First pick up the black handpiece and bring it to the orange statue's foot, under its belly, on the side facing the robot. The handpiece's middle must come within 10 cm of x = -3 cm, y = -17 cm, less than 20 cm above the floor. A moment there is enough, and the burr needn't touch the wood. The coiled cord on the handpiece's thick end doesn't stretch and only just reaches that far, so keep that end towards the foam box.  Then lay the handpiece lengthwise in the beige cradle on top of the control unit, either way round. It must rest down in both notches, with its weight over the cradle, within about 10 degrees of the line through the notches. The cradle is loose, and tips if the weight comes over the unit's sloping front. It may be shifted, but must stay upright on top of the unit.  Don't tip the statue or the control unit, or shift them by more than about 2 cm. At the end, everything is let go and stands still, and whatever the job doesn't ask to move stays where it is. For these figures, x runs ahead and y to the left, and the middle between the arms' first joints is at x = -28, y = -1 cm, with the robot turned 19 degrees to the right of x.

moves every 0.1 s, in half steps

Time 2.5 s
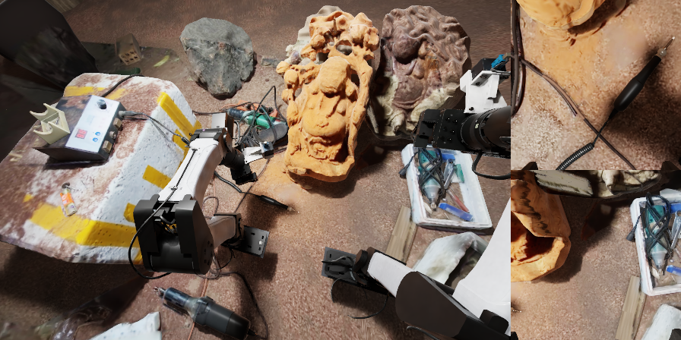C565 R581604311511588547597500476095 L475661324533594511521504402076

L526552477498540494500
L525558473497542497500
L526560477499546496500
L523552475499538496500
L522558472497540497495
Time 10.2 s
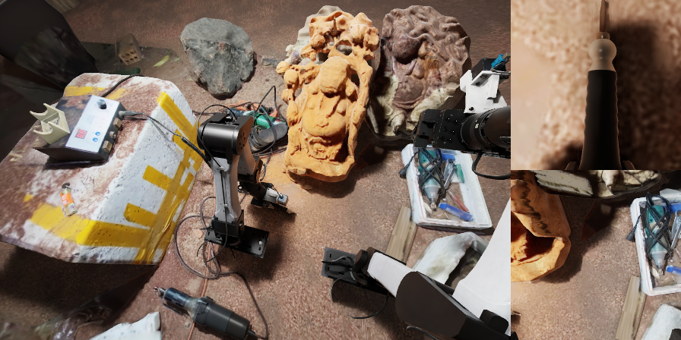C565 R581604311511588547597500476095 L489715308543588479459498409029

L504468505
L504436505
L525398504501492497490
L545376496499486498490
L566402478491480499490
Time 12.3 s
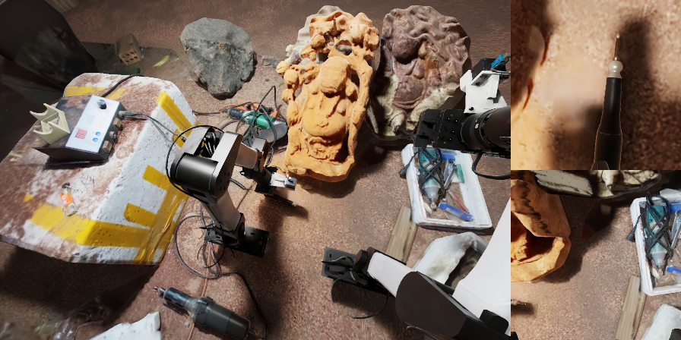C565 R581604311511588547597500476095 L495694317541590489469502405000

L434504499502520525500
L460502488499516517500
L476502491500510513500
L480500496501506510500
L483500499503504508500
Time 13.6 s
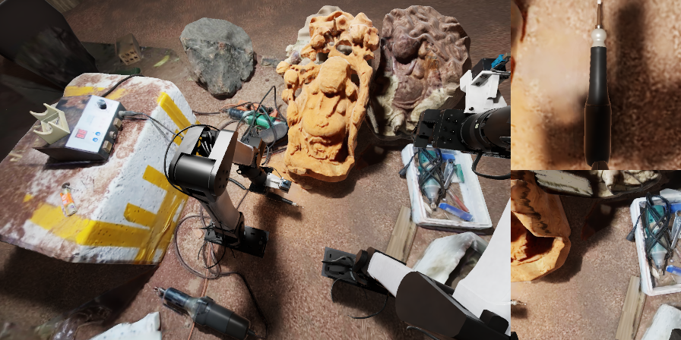C565 R581604311511588547597500476095 L488695317532594487462500408000

L487498500502502506500
L489498499
L494498500
L494498500
L494496500
L494496500
L496496499
L496496501
L496496501
L496496501
L496496501
L494496502
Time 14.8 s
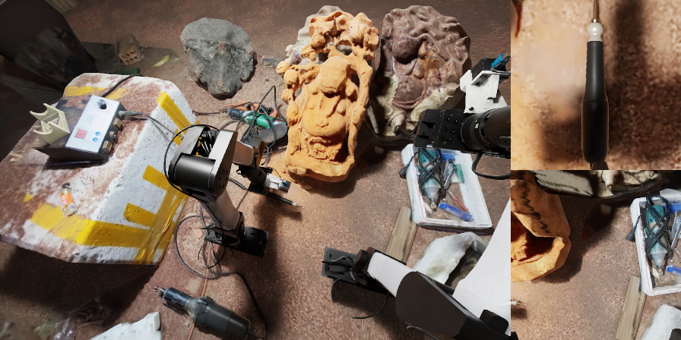C565 R581604311511588547597500476095 L487695316531594486461499408000

L496496501
L496498501
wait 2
L500502500499500498540
L502508499499500496540
L510520499496500489540
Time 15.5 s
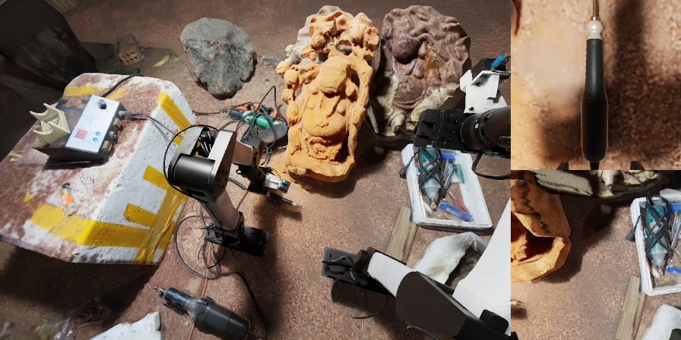C565 R581604311511588547597500476095 L486695316530594487461499408039

L517530494494502483519
L527546491492502477511
L535554492493502473500
L536556494496502474500
L534552499499500477500
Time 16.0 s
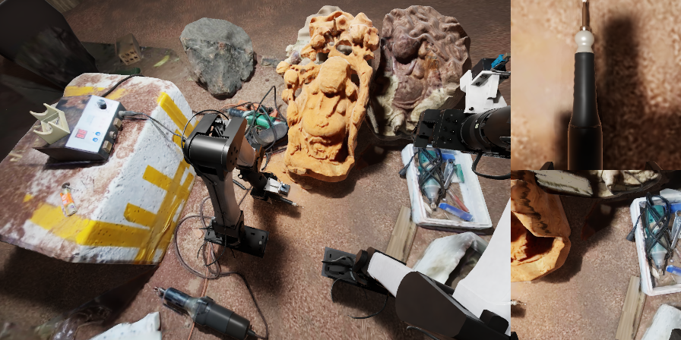C565 R581604311511588547597500476095 L489705314538590479460495408057

L529542505503500482500
L523526507504500486500
L520522504503500489500
L520520502503500491500
L518522498501500491500
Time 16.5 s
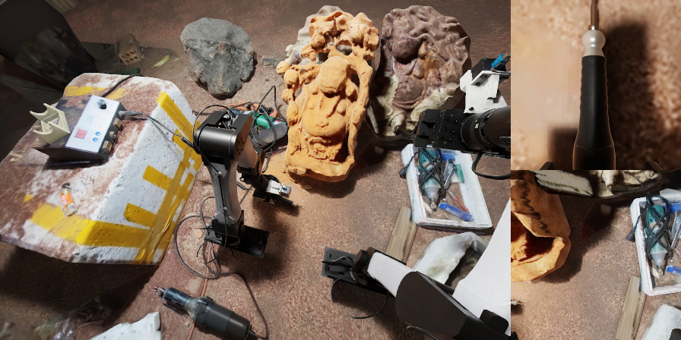C565 R581604311511588547597500476095 L491710315542588481461499408057

L516522497500500494500
L515516495500500494500
L515516493498500494500
L515518493498498494500
L514516491496498495500
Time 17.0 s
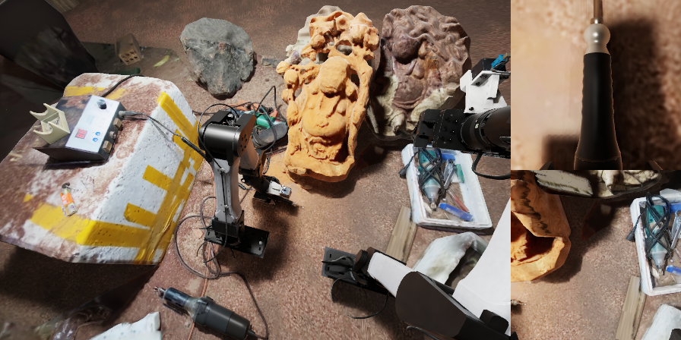C565 R581604311511588547597500476095 L492714315543588481460500408057

L514512491496498495460
L515506493498500494460
L513504494498500494462
L512504492496500495472
L512504492496500495472
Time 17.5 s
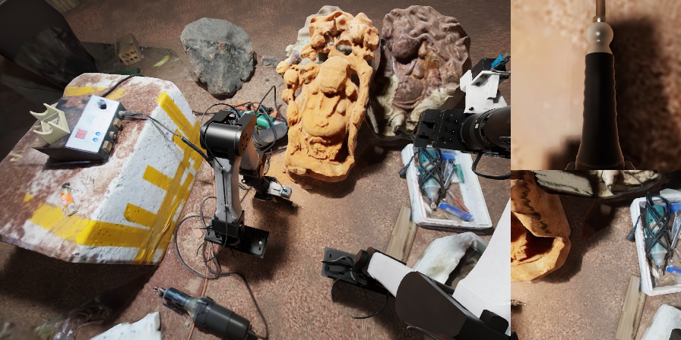C565 R581604311511588547597500476095 L492714315543588482461500408029

L512504492498500494472
L512504492496500495490
L512504492496500495490
L512504492496500495490
L512504492496500495490
L512504492496500495490
L512504492
L512504492
L512504492
L512474492
L512444492
L528406491498494494490
L543378490498488494490
L563396481494480496490
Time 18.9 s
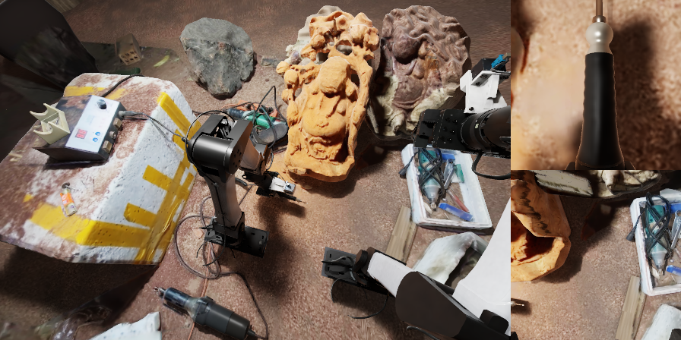C565 R581604311511588547597500476095 L495704316544589485461504408029

L575428471489472497490
L577458464483466499490
L551476475485470499490
L558476496493466498490
L570474508501464496490
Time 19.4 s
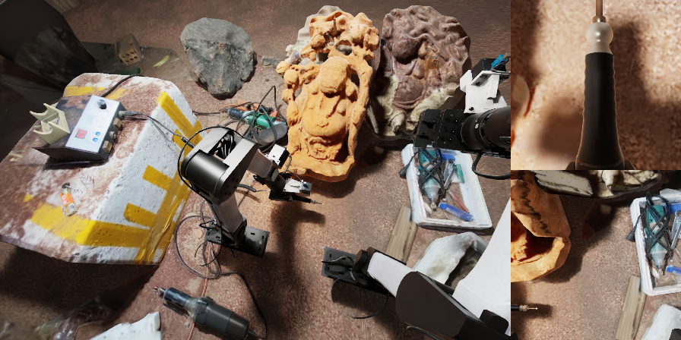C565 R581604311511588547597500476095 L507695310544588484472497404029

L592470509505464496490
L575472515506468494490
L571472525508466493490
L573468535510466492490
L579466535513470489490
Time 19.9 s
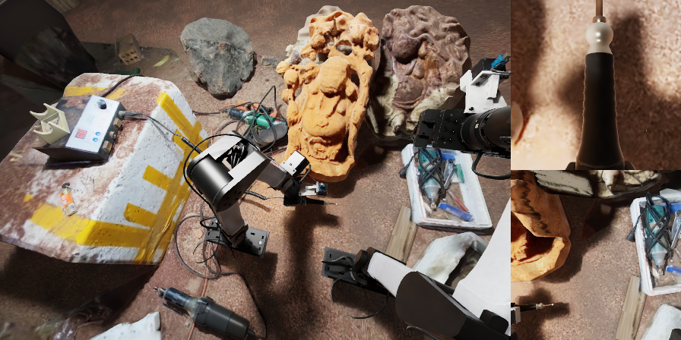C565 R581604311511588547597500476095 L520694305543589488487493401029

L579464535513474489490
L565470535513476489490
L556472534511478490490
L551476532511482490490
L547476528511484490490
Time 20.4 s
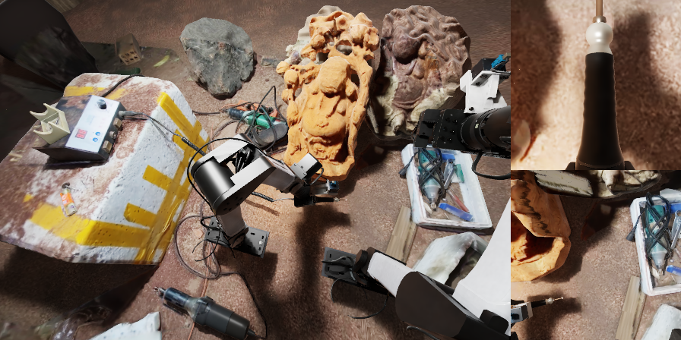C565 R581604311511588547597500476095 L527692305544590494497494400029

L547476528511486490490
L548476530513488487490
L550474530513488487490
L550474530513490487490
L546474529513492487490
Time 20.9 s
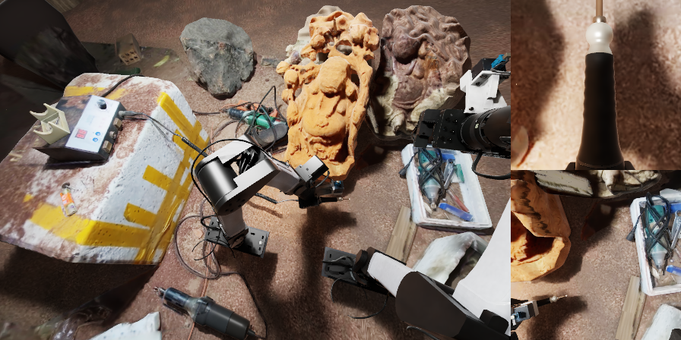C565 R581604311511588547597500476095 L530692305543590496502495400029

L540474531513494487490
L534476531513494487490
L533476529513496487490
L533476529513496487490
L533476529512496485490
L533476529512496485490
L532476527512498485490
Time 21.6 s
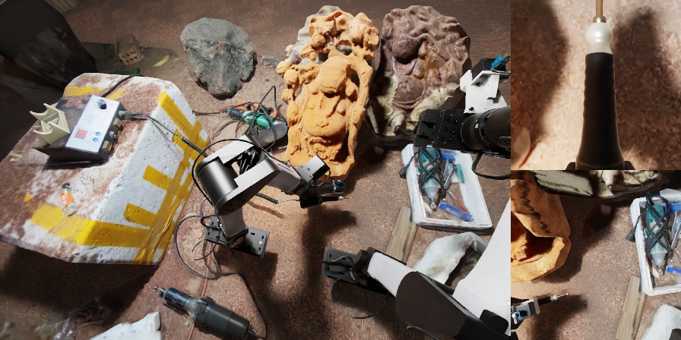C565 R581604311511588547597500476094 L530692305543590497503495400029

L532476527513498487490
L532476527513498487490
L532476527513498487490
L532476527513498487490
L532476527513498487490
L532476527513498487490
L530478526511498488490
L523482520507498489490
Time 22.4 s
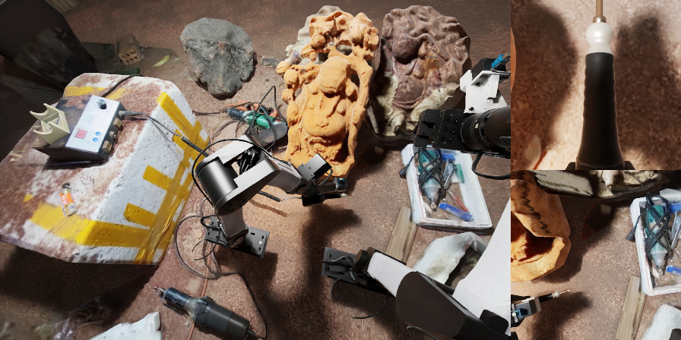C565 R581604311511588547597500476094 L533691307545589500504498400029

L515488512504498492490
L508492506
L506494504
L506494504
L506494504
L504494505
L504494505
L504494505
L506494504
L478476503503498495490
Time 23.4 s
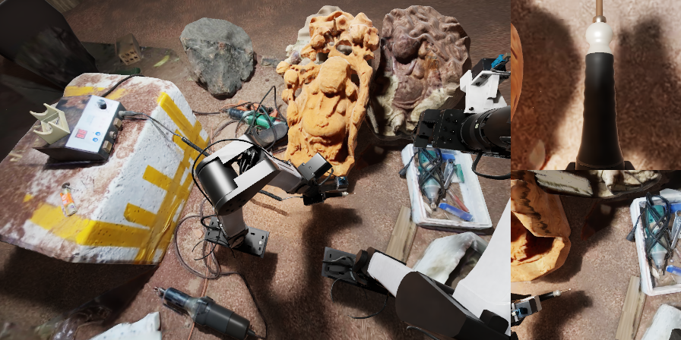C565 R581604311511588547597500476094 L534690308547588501504499400029

L451460504504498494490
L413436499506498492490
L386426498504496494490
L370426489503498497490
L367432479500502500490
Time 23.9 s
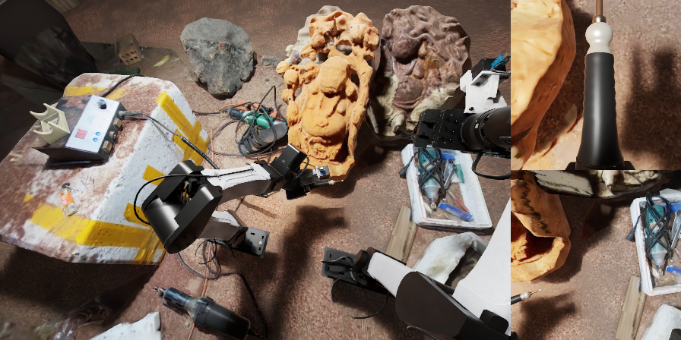C565 R581604311511588547597500476094 L518673313554583513512508401029

L363436474499500504490
L364440472498496507490
L374438475499488511490
L387430483501482510490
L409422499508476510490
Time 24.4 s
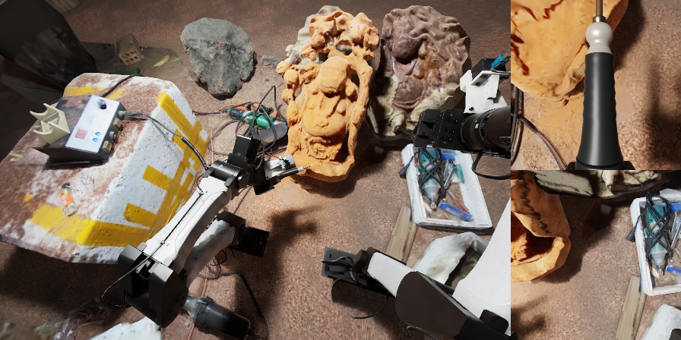C565 R581604311511588547597500476094 L494656317550581530528517406029

L420420508512472511490
L426424512514468510490
L423426522515462512490
L421424528517458513490
L420420533519456513490
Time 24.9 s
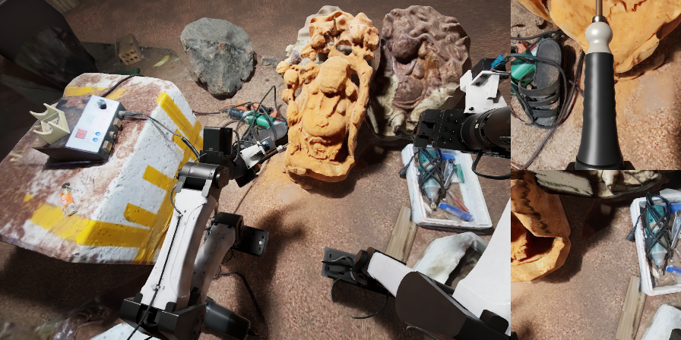C565 R581604311511588547597500476094 L480639322537577552548532418029

L420418537521454512490
L418418538523452511490
L418414540525452511490
L417410542527450510490
L413406544527448512490
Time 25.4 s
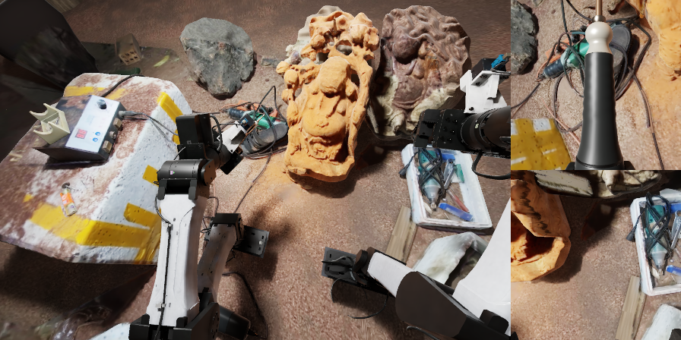C565 R581604311511588547597500476094 L466622329515570570566545441029

L409406543526448515490
L402404541523446520490
L394402537522444522490
L389404527520444527490
L381408516515444531490
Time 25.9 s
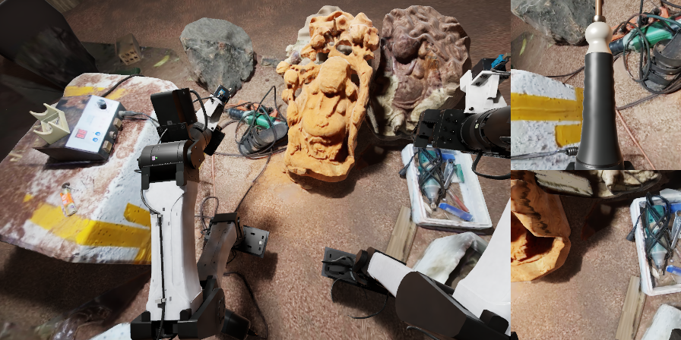C565 R581604311511588547597500476094 L450607336485563576575558467029

L379410509509446533490
L378414501505446534490
L380418496502448537490
L381422491498448539490
L380422489496448539490
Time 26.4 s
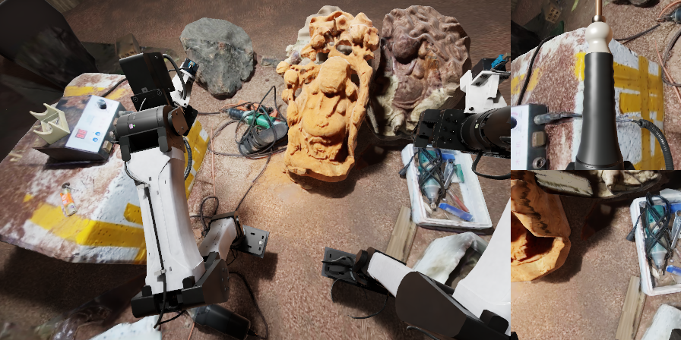C565 R581604311511588547597500476094 L429594339453558567570570489029

L379414485499446540490
L378414482499446540490
L378414482497444541490
L382422480496448537490
L389426482495450535490
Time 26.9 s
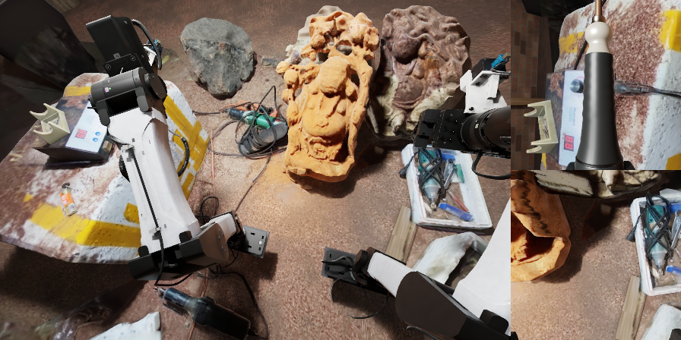C565 R581604311511588547597500476094 L409582340427549547557582504029

L405436481497458530490
L407440480495458529490
L403444480492458528490
L407446480492458528490
L404452479490458527490
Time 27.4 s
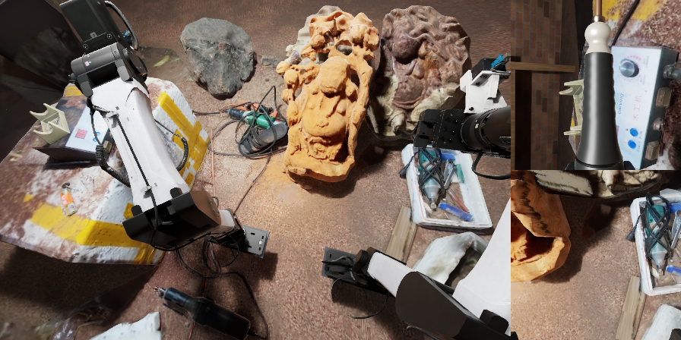C565 R581604311511588547597500476094 L394577341415543529547588508029

L404456477487458523490
L410456475489458523490
L416460475488460521490
L430466473487464519490
L437464470489466518490
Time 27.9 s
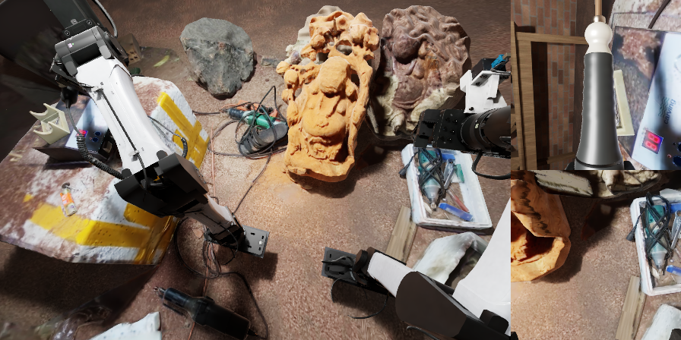C565 R581604311511588547597500476094 L377574342408537508538592510029

L447468467489470516490
L460472467490474514490
L466476467489476512490
L470478468491478509490
L473480469491478509490
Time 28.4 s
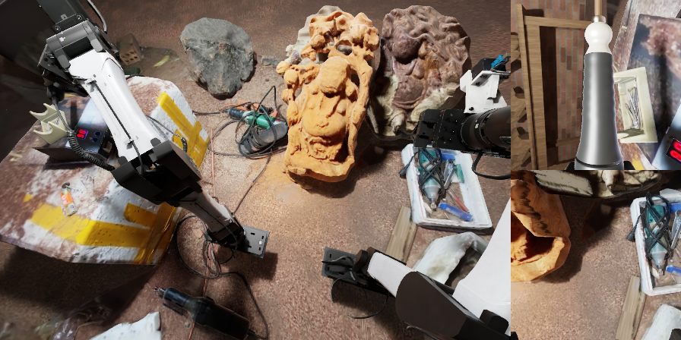C565 R581604311511588547597500476094 L371572342406534499534594510029

L473482469491480509490
L475484468488480508490
L473484469488480508490
L477482470491482509490
L484484470492484507490
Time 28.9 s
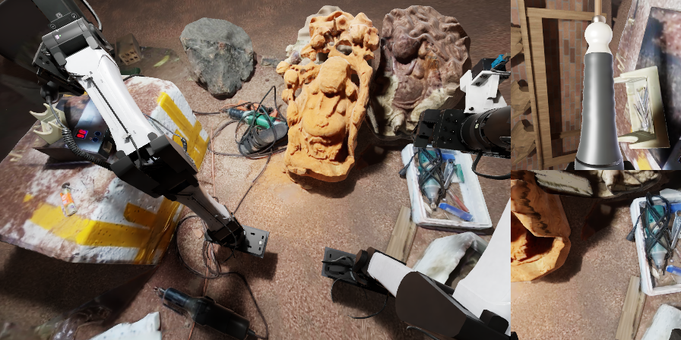C565 R581604311511588547597500476094 L367572342406533494532594509029

L490484470492486507490
L491484472494486506490
L492488471494486506490
L492486471494486506490
L492488471494486506490
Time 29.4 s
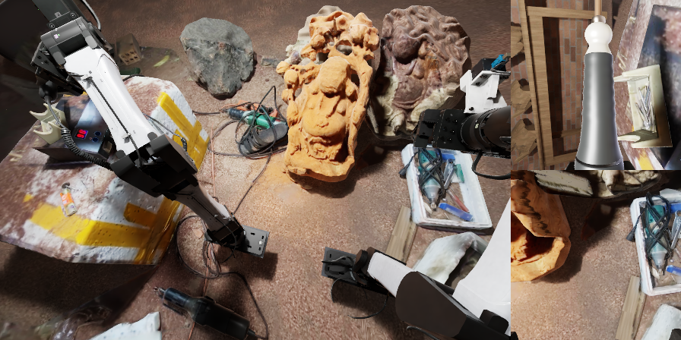C565 R581604311511588547597500476094 L367571341406532493532594509029

L493488473494486506490
L491486473494486508490
L491486473496488508490
L491486473496488508490
L492488475496488508490
L492488475496488508490
L492488475496488508490
L492488475496488508490
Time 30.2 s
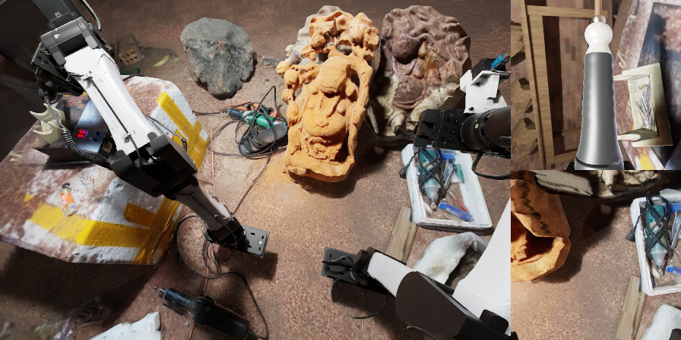C565 R581604311511588547597500476094 L367571341406532493532595508029

L492488475496488508490
L494488477496488506490
L496488480497492505490
L498490488499494504490
L499490492
